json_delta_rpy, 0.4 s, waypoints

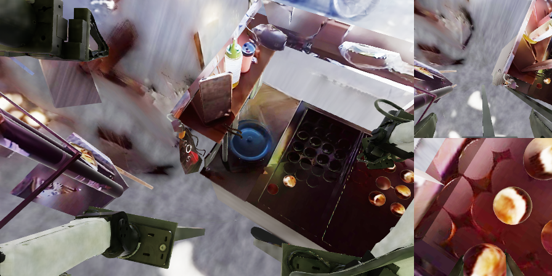R 374 -448 36, 13 -39 -91, -98 -20 -5, 36. L 274 273 581, 45 -2 -90, 1 -100 3, 92. Camera 61 4 829, 36 15 -92, 17 -98 -9

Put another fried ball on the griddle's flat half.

{"right": {"position": {"x": 3.7, "y": -4.0, "z": -20.5}, "rotation": {"roll": -0.3, "pitch": -0.5, "yaw": 0.4}, "grip": 0.37}, "left": {"position": {"x": 0.2, "y": 0.0, "z": 0.3}, "rotation": {"roll": 0.0, "pitch": -0.1, "yaw": -0.1}}}
